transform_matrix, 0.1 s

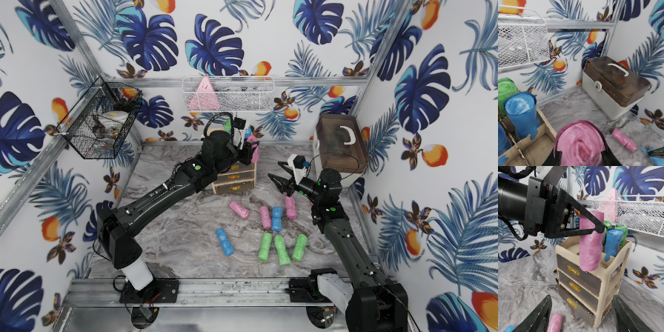R 321 -153 314, 61 79 -2, 79 -61 3, 61. L 407 -73 362, 73 -63 -24, -61 -77 16, 26. Camera -116 -58 886, 62 0 -78, 0 -100 0
right matrix: -0.007 0.792 0.610 0.321 0.036 -0.610 0.792 -0.153 0.999 0.027 -0.024 0.314; gripper: 0.061
left matrix: 0.287 -0.615 0.734 0.407 -0.031 -0.772 -0.634 -0.073 0.957 0.160 -0.241 0.362; gripper: 0.026

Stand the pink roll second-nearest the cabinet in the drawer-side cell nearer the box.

right matrix: 0.042 0.747 0.663 0.327 0.024 -0.665 0.747 -0.164 0.999 -0.015 -0.046 0.298; gripper: 0.062
left matrix: 0.254 -0.625 0.738 0.431 -0.118 -0.777 -0.618 -0.066 0.960 0.070 -0.271 0.366; gripper: 0.000
